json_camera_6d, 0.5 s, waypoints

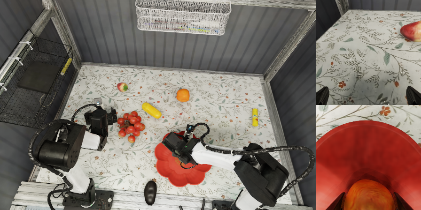R 126 206 914, 13 9 99, 97 21 -14, 60. L -285 29 981, -24 -51 82, 97 -12 21, 96. Camera 905, 1 -54 -84
{"right": {"position": [0.126, 0.206, 0.914], "rotation": [0.221, -0.974, 0.058, 0.967, 0.211, -0.142], "gripper": 0.060}, "left": {"position": [-0.285, 0.029, 0.981], "rotation": [0.009, -0.850, -0.526, 0.970, -0.120, 0.210], "gripper": 0.096}}

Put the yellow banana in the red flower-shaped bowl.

{"right": {"position": [0.118, 0.173, 0.844], "rotation": [0.175, -0.982, 0.071, 0.979, 0.165, -0.120], "gripper": 0.060}, "left": {"position": [-0.285, 0.029, 0.981], "rotation": [0.009, -0.850, -0.526, 0.970, -0.120, 0.210], "gripper": 0.096}}
